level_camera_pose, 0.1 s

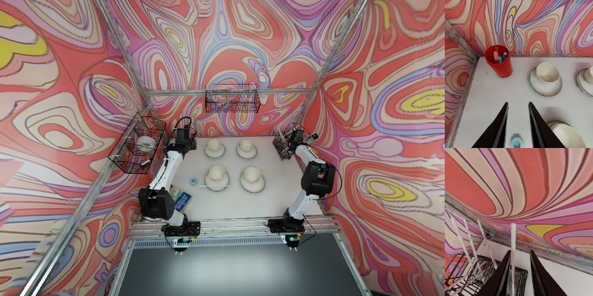R 585 681 603, 79 46 42, 34 24 -91, 30. L -210 618 566, -3 64 77, 100 0 4, 30. Camera 882, 0 76 64, 100 0 0
R646670401579546542534524409030 L447654392497564577600500504030

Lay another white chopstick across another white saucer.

R649668405579543545535529411030
